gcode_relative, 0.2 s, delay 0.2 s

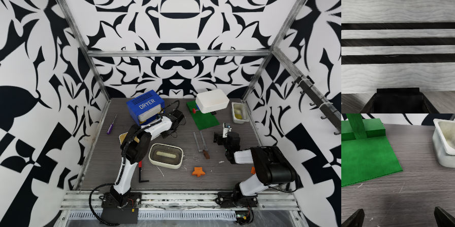R 377 -300 56, 87 -6 -49, -3 -100 8, 95. L 391 82 42, 30 20 -93, 60 -80 2, 50. Camera -115 53 894, 62 -1 -78, 0 -100 0

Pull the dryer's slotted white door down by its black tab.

T2 G91 G1 X-0.1 Y0.3 Z0.4 A0.0 B0.0 C0.0 S46.7
